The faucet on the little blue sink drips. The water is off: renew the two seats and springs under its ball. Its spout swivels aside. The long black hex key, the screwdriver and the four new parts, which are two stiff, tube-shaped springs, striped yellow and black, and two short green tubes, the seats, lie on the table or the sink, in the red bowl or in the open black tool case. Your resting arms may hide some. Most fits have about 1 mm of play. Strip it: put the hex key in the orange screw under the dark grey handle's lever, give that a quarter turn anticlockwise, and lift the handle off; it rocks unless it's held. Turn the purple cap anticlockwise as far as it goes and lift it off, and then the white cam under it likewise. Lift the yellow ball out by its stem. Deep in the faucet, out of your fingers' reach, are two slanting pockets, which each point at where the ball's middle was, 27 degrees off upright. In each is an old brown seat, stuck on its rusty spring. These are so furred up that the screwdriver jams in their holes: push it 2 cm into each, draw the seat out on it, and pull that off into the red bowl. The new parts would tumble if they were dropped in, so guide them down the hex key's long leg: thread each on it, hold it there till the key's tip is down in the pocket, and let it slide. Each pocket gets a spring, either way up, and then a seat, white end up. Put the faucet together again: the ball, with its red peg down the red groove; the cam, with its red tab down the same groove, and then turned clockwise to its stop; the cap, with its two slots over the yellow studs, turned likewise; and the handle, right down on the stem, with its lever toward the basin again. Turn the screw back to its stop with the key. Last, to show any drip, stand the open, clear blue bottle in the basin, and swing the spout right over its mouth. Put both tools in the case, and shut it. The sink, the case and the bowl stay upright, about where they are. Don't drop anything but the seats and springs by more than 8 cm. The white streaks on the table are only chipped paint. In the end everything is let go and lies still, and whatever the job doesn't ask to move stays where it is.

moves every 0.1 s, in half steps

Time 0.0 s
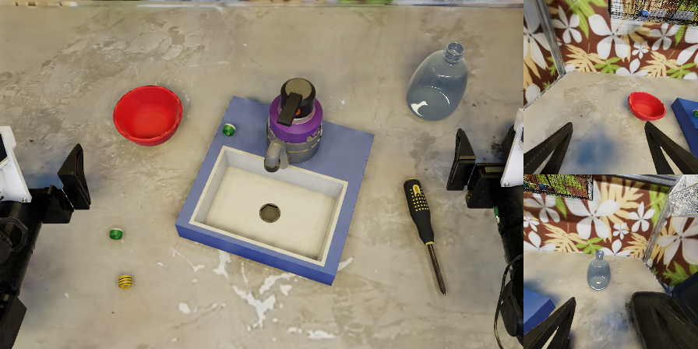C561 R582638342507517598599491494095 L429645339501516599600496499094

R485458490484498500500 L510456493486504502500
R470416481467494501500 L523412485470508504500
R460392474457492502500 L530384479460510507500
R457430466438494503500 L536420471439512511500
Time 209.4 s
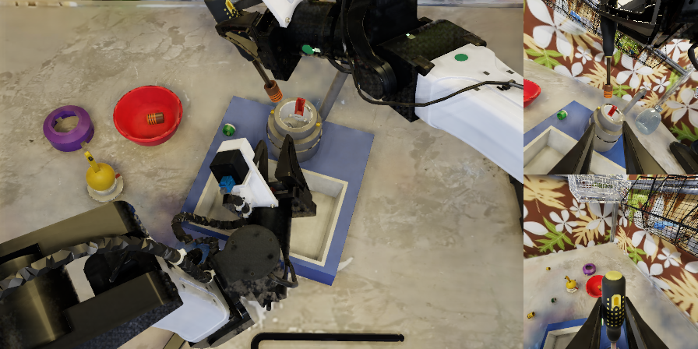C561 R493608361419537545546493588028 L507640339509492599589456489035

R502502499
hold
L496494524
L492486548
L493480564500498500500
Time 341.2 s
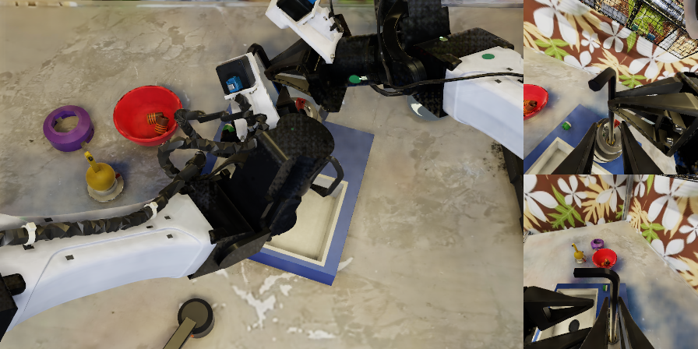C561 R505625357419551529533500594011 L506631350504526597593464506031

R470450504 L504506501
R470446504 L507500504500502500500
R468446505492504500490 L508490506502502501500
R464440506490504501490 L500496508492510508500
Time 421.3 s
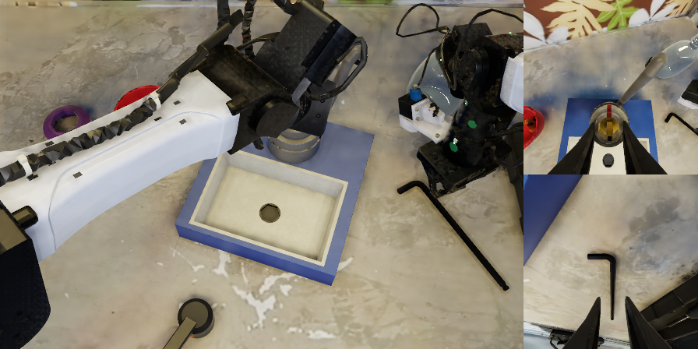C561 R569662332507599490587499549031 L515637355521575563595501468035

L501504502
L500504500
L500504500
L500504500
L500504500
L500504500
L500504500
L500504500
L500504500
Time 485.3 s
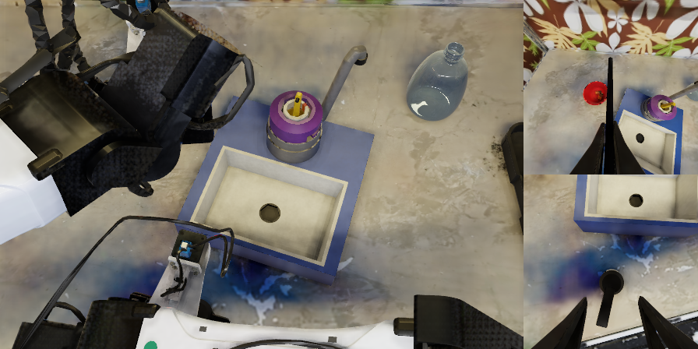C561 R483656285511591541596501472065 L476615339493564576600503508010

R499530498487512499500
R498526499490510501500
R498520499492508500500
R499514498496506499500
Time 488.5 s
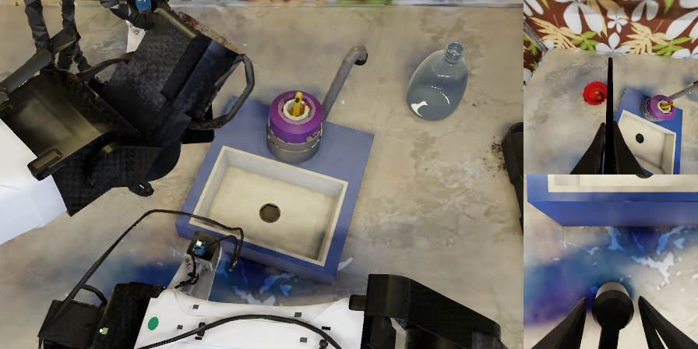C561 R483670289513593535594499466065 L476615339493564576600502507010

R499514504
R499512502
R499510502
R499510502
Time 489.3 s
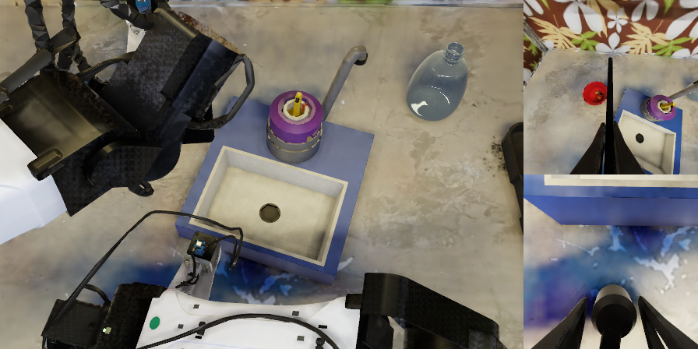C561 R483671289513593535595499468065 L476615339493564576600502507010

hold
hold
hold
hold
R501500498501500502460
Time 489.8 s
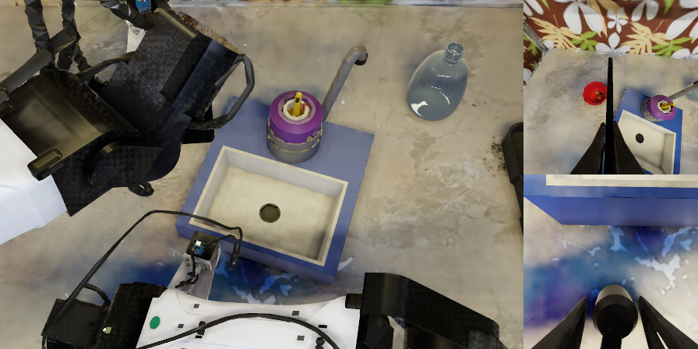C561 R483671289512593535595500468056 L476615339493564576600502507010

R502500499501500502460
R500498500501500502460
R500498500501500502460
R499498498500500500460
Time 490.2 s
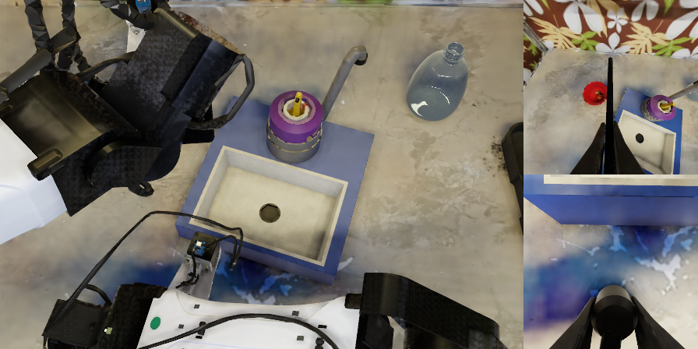C561 R483671289512593536595500468045 L476615339493564576600502507010

R499498498501500502460
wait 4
R509454502
R515408502
R542396509501498502490
R559390517502496506490
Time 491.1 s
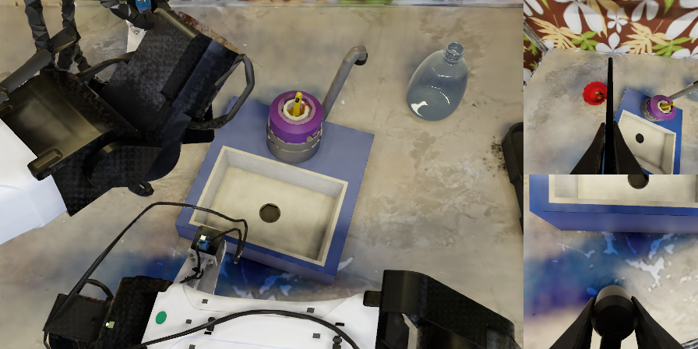C561 R486665290513593535595498468045 L476615339493564576600502507010

R574402521502494506490
R560436514501494502490
R560452513501492502490
R561456512501492502490
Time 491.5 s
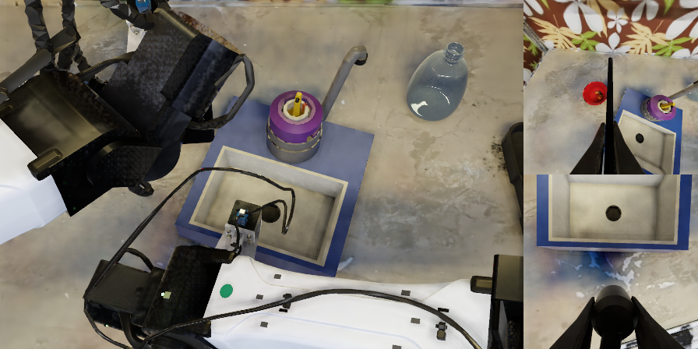C561 R498657293513593535595498470045 L476615339493564576600502507010

R573448515501492504490
R547444518503494510490
R545444519503492510490
R551450519503492510490
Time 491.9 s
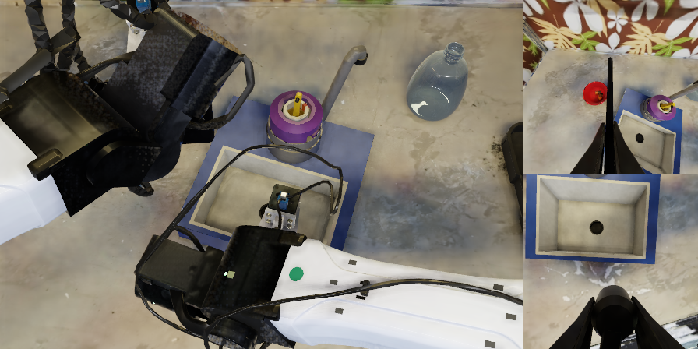C561 R508652295512593535596498472045 L476615339493564576600502507010

R567448519502490508490
R548452518502492508490
R534448532505492509490
R528450548502490506490
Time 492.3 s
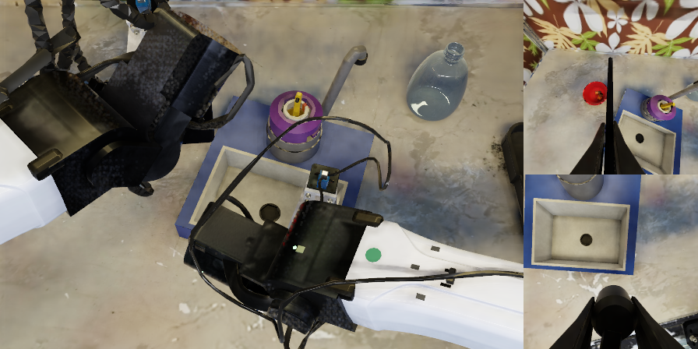C561 R517647299510593535596499474045 L476615339493564576600502507010

R536448561502488506490
R526450549504490505490
R518440549505488509490
R513436554505486509490
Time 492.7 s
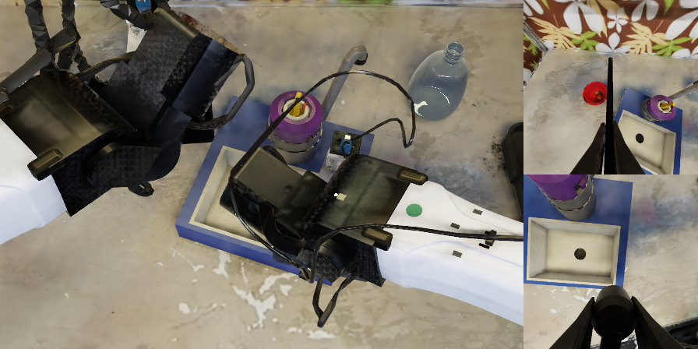C561 R524644307510594533597498476045 L476615339493564576600502507010

R519428569505486511490
R515436556507490509490
R513436553507486509490
R511434555506486507490
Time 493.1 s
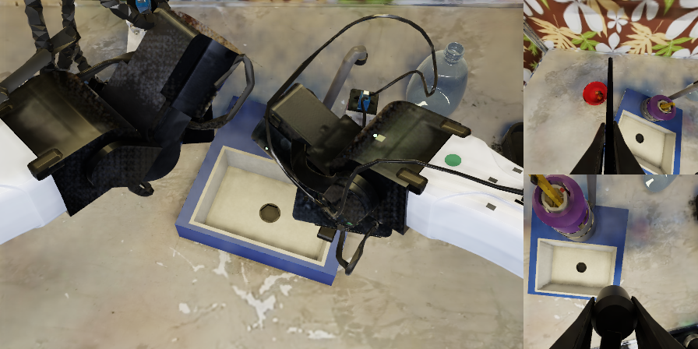C561 R528638317508594534598499478045 L476615339493564576600502507010

R517430570507486509490
R512442559506490507490
R498454559504488505490
R487460564501486504490
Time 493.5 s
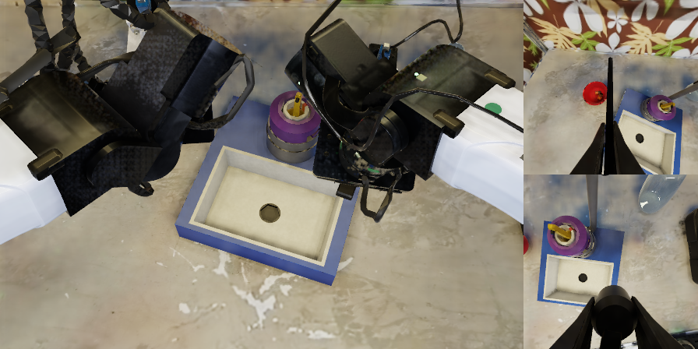C561 R532632327507594534598500481045 L476615339493564576600502507010

R481454580504488505490
R487456564506492507490
R472460557505492505490
R460464557504492505490
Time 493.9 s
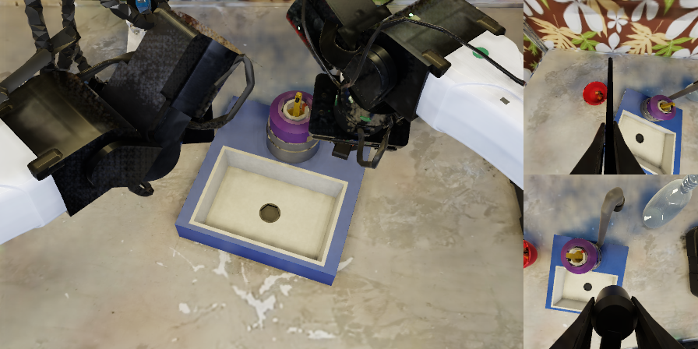C561 R530628338505594534599501483045 L476615339493564576600502507010

R446464575504492505490
R459472555504494505490
R465476547504496505490
R469476540
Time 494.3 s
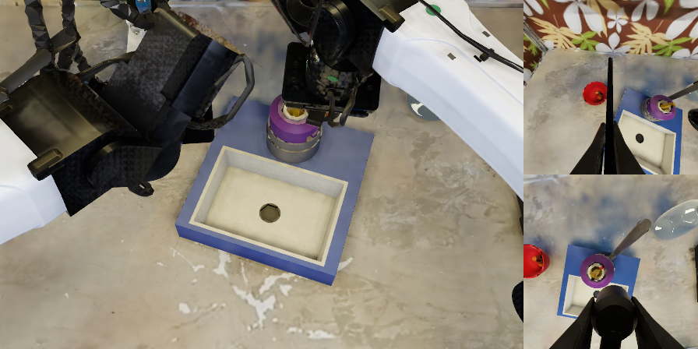C561 R523627347504594534599501486045 L476615339493564576600502507010

R463474546504498505490
R464480543504498505490
R473484530
R484482517
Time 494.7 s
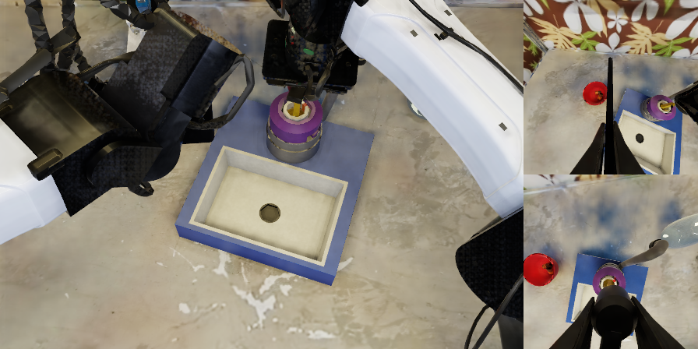C561 R518627354503594534599502486045 L476615339493564576600502507010

R490488507
R492492500503498503490
R490498501505498505490
R488502501505498505490
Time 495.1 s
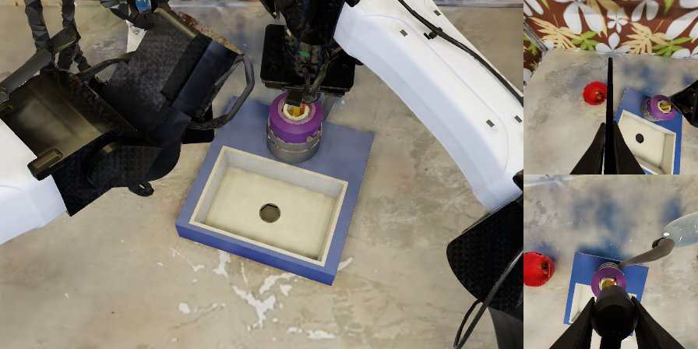C561 R518630354505595531599499486045 L476615339493564576600502507010

R485494506508498508490
R484478511513498511490
R486476508511498509490
R488476503508498508490
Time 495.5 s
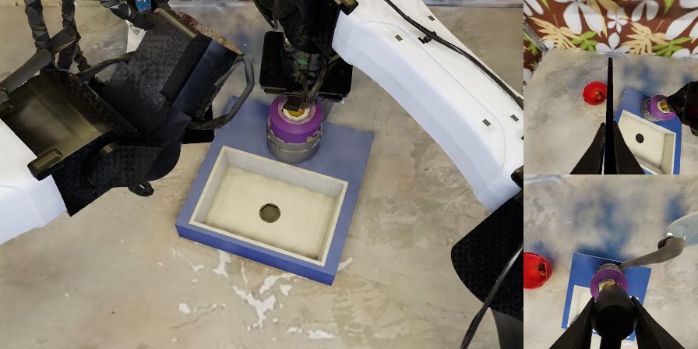C561 R518632354505594532599500486045 L476615339493564576600502507010

R488476503508498508490
R488476503508498508490
R488476503508498506490
R490476501506498507490
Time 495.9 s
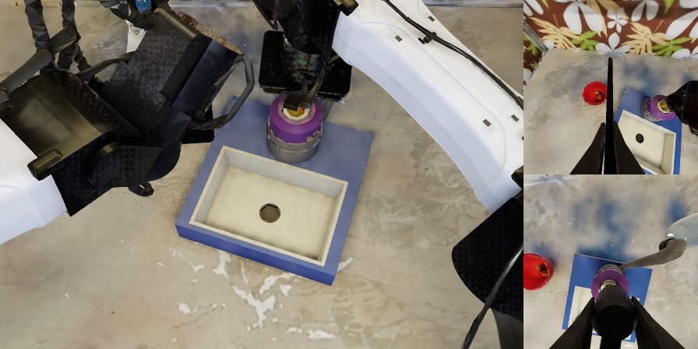C561 R518632355504594533599500486045 L476615339493564576600502507010

R492476500506498507490
R492476500506498507490
R492478500505498505490
R494482500505500503490
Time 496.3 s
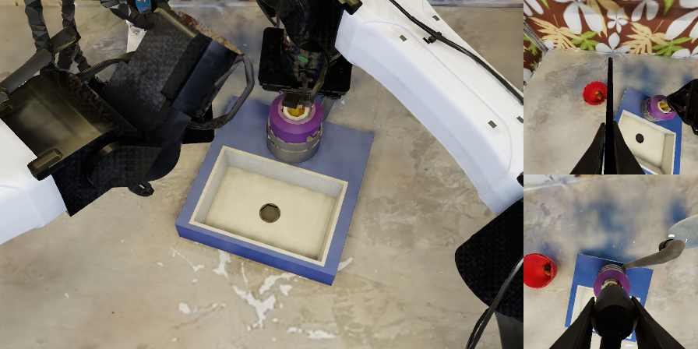C561 R517630355502594534599502487045 L476615339493564576600502507010

R496488501
R499492502
R501494504
R501494504
R501496504
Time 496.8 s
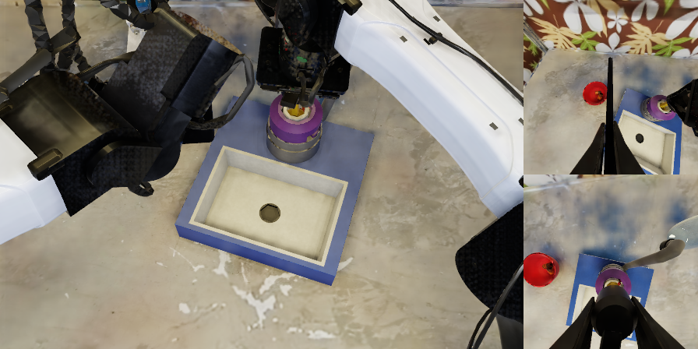C561 R516630354502594535599503487045 L476615339493564576600502507010

R501496504
hold
hold
R504504499
R504502499
R504502499
R502502499
R502502499
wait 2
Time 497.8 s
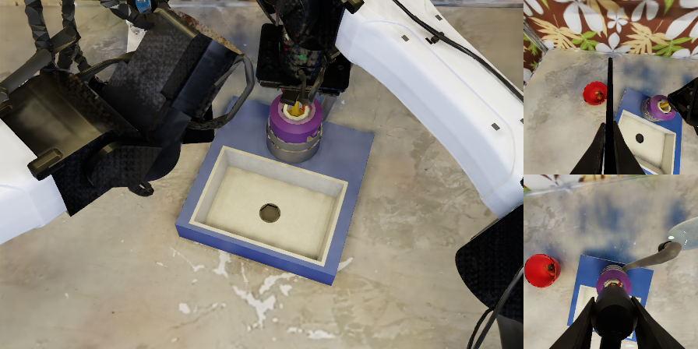C561 R516629355502593536599503487045 L476615339493564576600502507010

hold
R504508501
R507514502
R509518504
R509518504498502501490
R504508505
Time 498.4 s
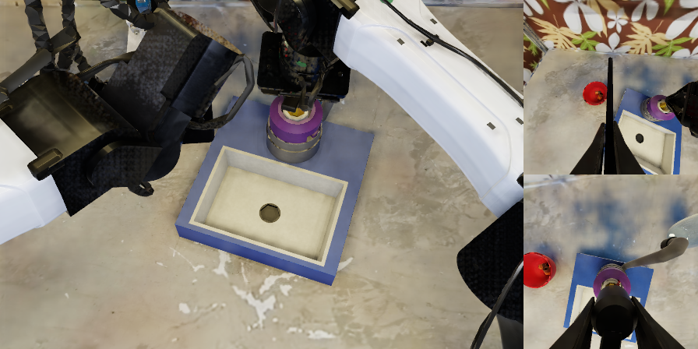C561 R517631354503594534599502487045 L476615339493564576600502507010

R504500507
R504500505
R504500505
R504500505
R503500503
R503500503
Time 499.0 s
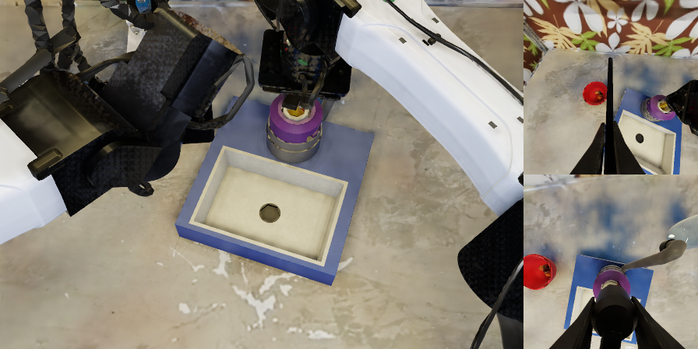C561 R517631355503594535599502486045 L476615339493564576600502507010

hold
hold
hold
hold
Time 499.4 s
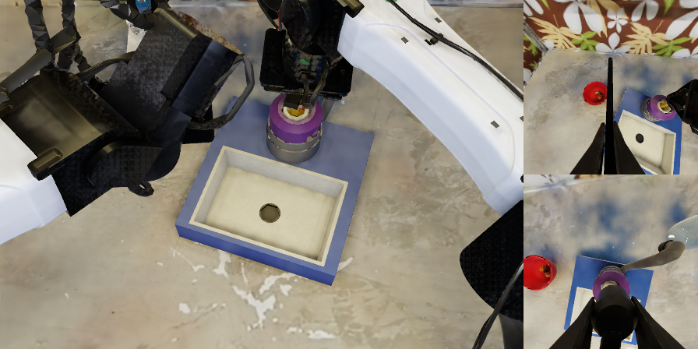C561 R517631355502594535599503486045 L476615339493564576600502507010

R497506497502498499490
R495512497503498497490
R491516496
R489518499503500497490
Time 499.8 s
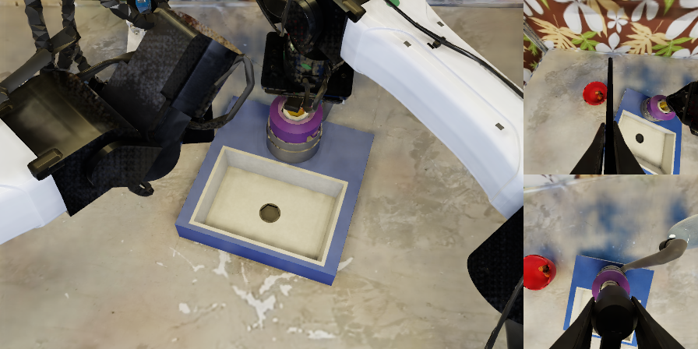C561 R518632355502593536599504486045 L476615339493564576600502507010

R489524499
R493530496
R495532495496500495490
R496538493495498491490
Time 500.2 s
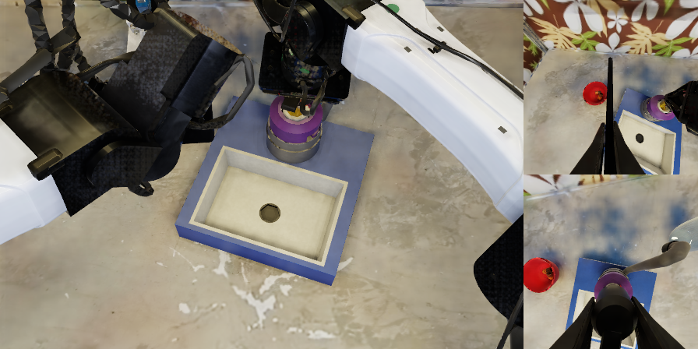C561 R517632356500592539599506486045 L476615339493564576600502507010

R496544493493498490490
R497550490492498488490
R498550486490498488490
R498548486490498488490
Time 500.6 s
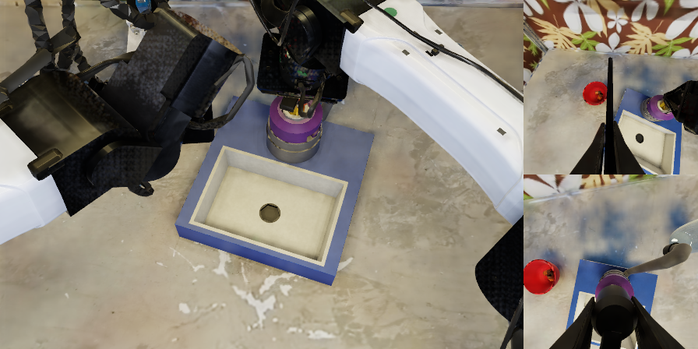C561 R516632356501591542599506486045 L476615339493564576600502507010

R499548488489498489490
R500550485489498489490
R498548486489498489490
R498550486489498489490
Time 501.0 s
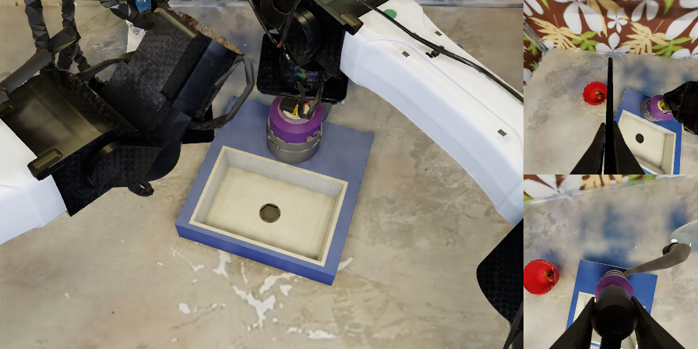C561 R516632356501591542599505486046 L476615339493564576600502507010

R498550486487498489490
R498548486487498489490
R499548488487498489490
R499546488487498491490
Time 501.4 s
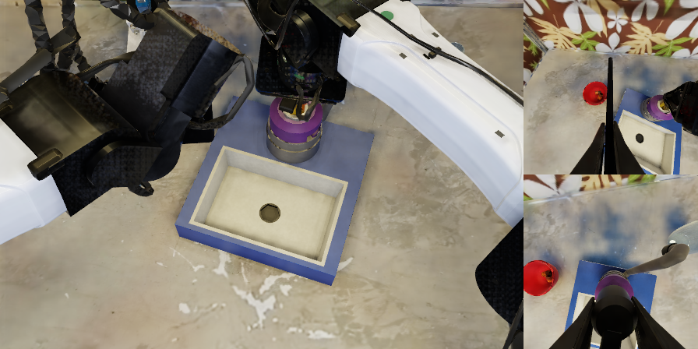C561 R516632356503590543599504486046 L476615339493564576600502507010

R499546490488498493490
R499544490486498494490
R500526492488498495490
R498506492491498496490
R498488494493498498490
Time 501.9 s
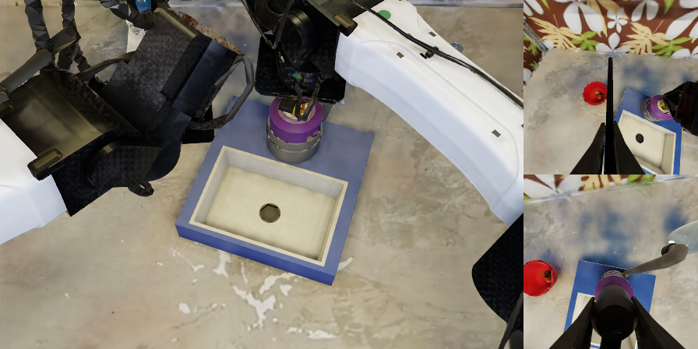C561 R516632356504590542599503486046 L476615339493564576600502507010

R499470496496498499490
R499452496501498502490
R500434500505500505490
R497438503508500506490
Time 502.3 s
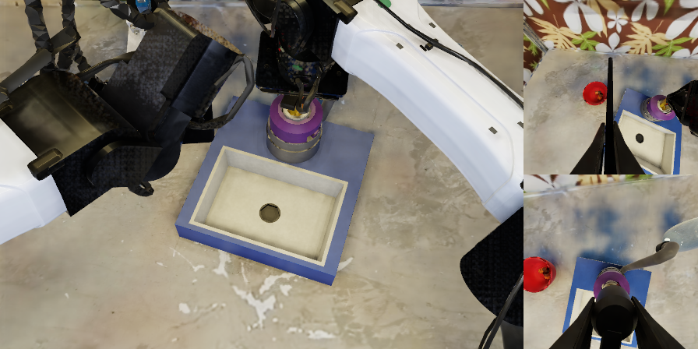C561 R517629355505592540599501486046 L476615339493564576600502507010

R495450505508500506490
R497470505505500503490
R497480505
R496478507505500505490
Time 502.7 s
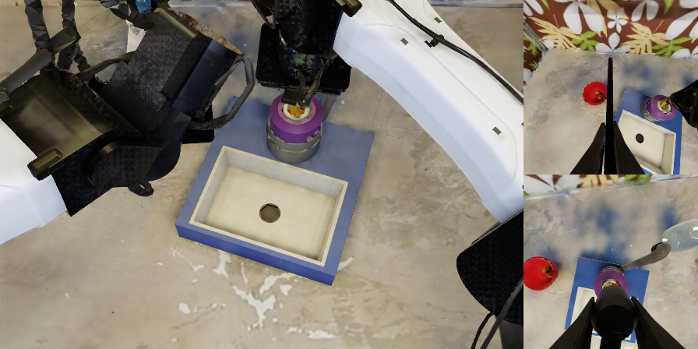C561 R517627355505592539599500486046 L476615339493564576600502507010

R494472508508500506490
R494472508508500506490
R496478507507500504490
R497486505
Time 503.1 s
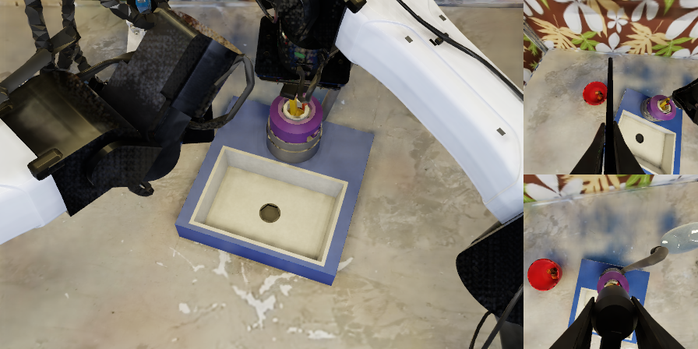C561 R516625356504591541599502486046 L476615339493564576600502507010

R499492502
R499492502
R499492502
R501492502
R501492502
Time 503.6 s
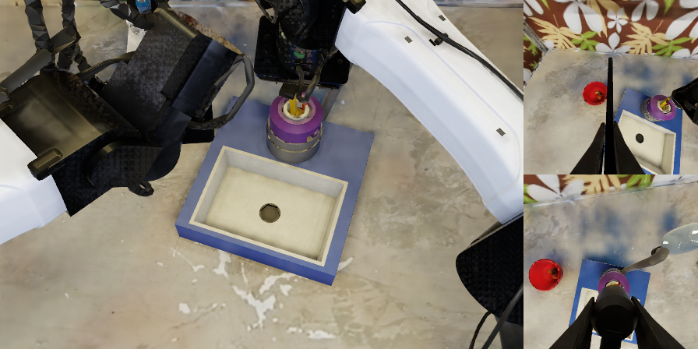C561 R516625356503591541599503486046 L476615339493564576600502507010

R502494501
R502494499
R502494499
R504494499
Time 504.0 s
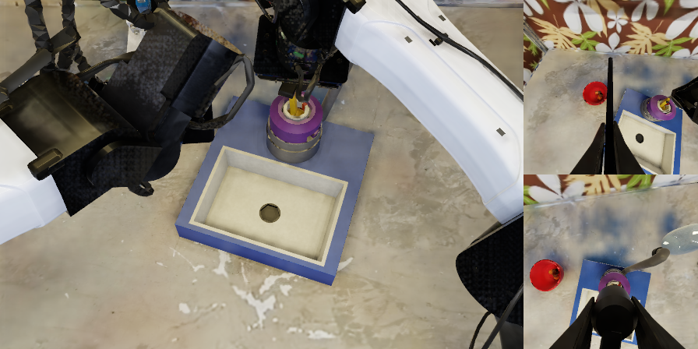C561 R516625356503591542599503486046 L476615339493564576600502507010

R504494499
R504494499
R504496499
hold
hold
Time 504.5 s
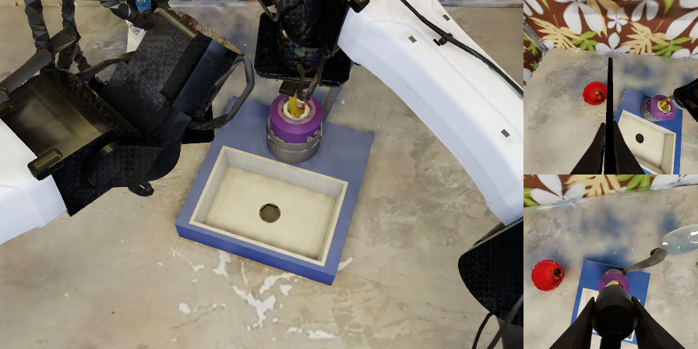C561 R516624356503590543599503486046 L476615339493564576600502507010

hold
R500506500
R500504500
R499514504496500499490
R501520510493500498490
R499524513491498498490
R497528513491498498490
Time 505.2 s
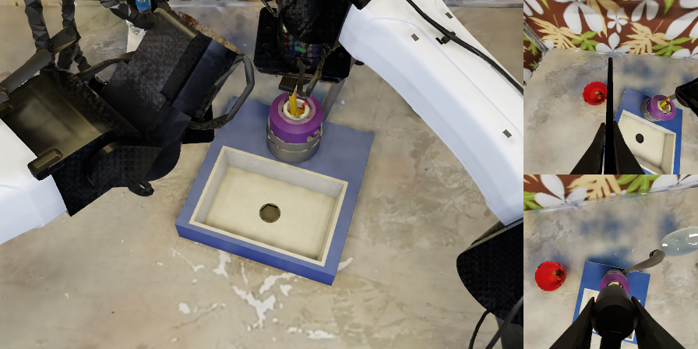C561 R516622357502590544599504486046 L476615339493564576600502507010

R497540511486498495490
R494546510486498494490
R493546510486498494490
R494548508486498494490
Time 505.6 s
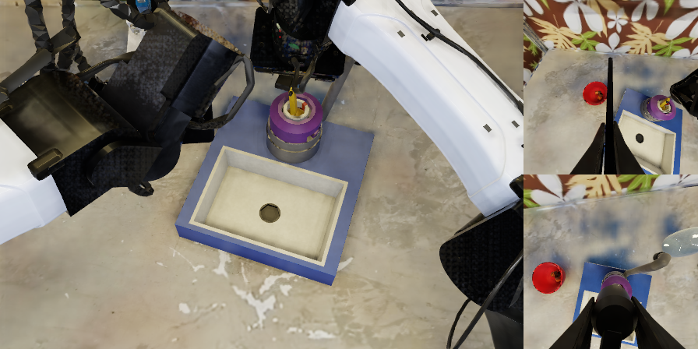C561 R515624358504591542599503486046 L476615339493564576600502507010

R497542505486498495490
R499536502488498495490
R500530500489498497490
R499528502491498498490
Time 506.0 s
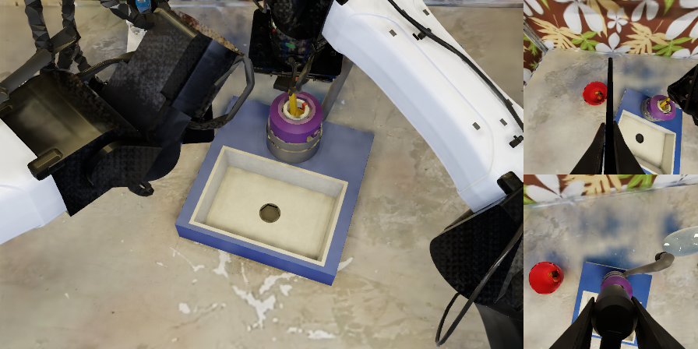C561 R515625358505591541599501486046 L476615339493564576600502507010

R499530502491498498490
R499532502491498498490
R499530502491498498490
R499522502493498498490
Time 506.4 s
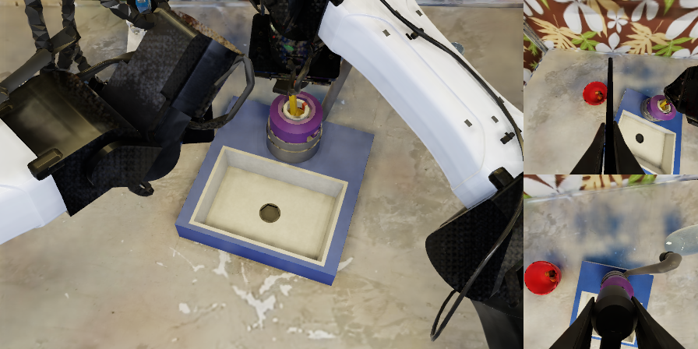C561 R515629359505592538599500486046 L476615339493564576600502507010

R500510500
hold
R499492498
R500490500
R500490500
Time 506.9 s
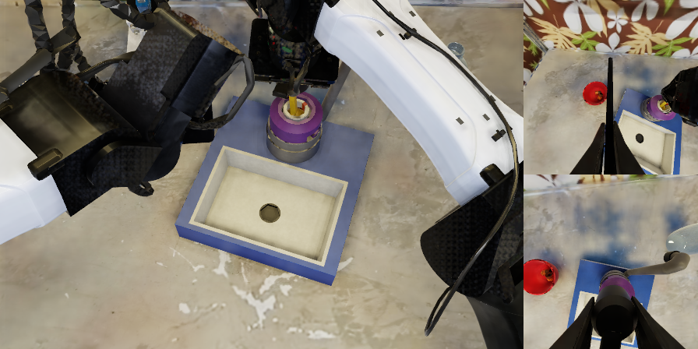C561 R515630359505593536599499487046 L476615339493564576600502507010

R500492500
hold
hold
hold
R498504494
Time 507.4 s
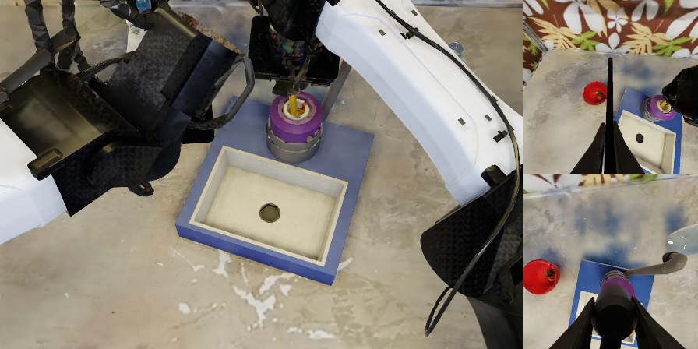C561 R514630359505593537599500487046 L476615339493564576600502507010

R496508493
R496506493
R496498495
R495492495508500506490
